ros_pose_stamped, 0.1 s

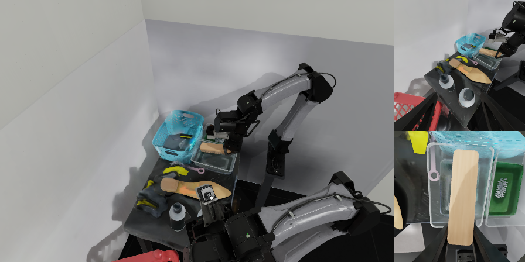R 211 -143 97, 22 -6 -97, 1 -100 6, 39. L 231 213 227, 57 -69 -45, -76 -64 1, 79. Camera 156 517 821, 20 -70 -69, -96 -28 0
right_pose: {position: {x: 0.2114, y: -0.1432, z: 0.0966}, orientation: {x: 0.993, y: 0.010, z: 0.112, w: 0.030}}
right_gripper: {position: 0.0387}
left_pose: {position: {x: 0.2306, y: 0.2130, z: 0.2270}, orientation: {x: 0.773, y: -0.356, z: 0.475, w: 0.226}}
left_gripper: {position: 0.0789}

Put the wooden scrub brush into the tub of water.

right_pose: {position: {x: 0.2127, y: -0.1373, z: 0.0892}, orientation: {x: 0.993, y: 0.016, z: 0.115, w: 0.004}}
right_gripper: {position: 0.0000}
left_pose: {position: {x: 0.2305, y: 0.2131, z: 0.2269}, orientation: {x: 0.773, y: -0.356, z: 0.475, w: 0.225}}
left_gripper: {position: 0.0797}
